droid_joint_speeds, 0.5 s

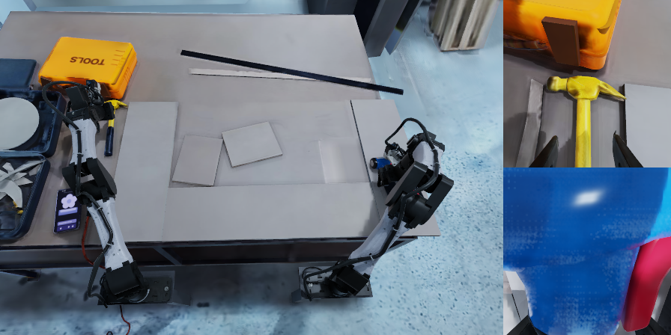R joints -36 128 99 -62 1 -40, 339 -560 26, -1 1 -100, 7 -100 -1, 77. L joints 20 160 152 -36 11 10, 662 520 77, 73 7 -68, 10 -100 0, 47. Camera -88 -24 985, 46 -3 -89, -3 -100 1

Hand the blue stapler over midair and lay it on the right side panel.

[0.00, 0.01, 0.00, 0.01, -0.01, 0.00, 0.15, 0.00, 0.00, 0.00, 0.00, 0.00, 0.00, 0.50]
